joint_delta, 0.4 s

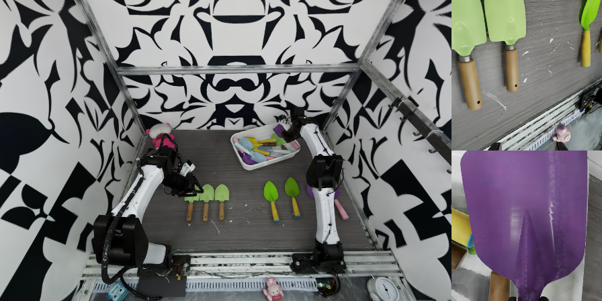R joints 2 147 143 -59 3 -25, 604 -294 92, 46 -3 -89, 38 -89 23, 17. L joints -6 81 67 -72 40 -6, 236 176 173, -1 -63 -77, 0 -77 63, 38. Camera -120 64 884, 63 -1 -78, -1 -100 0

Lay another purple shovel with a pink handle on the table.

R503465496513500502483 L500500500500500500499
